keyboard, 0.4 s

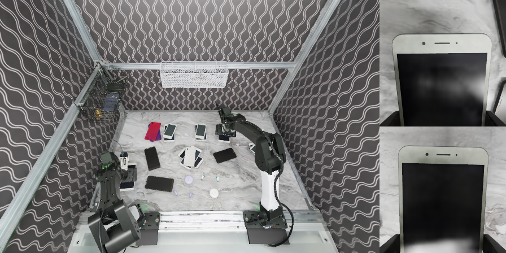R 223 819 592, 5 93 37, 99 0 -14, 78. L -332 824 314, -4 95 32, 100 1 9, 78. Camera 900, 0 78 62, 100 0 0

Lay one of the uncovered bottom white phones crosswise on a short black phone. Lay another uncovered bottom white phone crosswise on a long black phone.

R> d14 f23 s98 k3 q17 l2 x41 L> d90 f5 s2 k1 e7 l1 x41
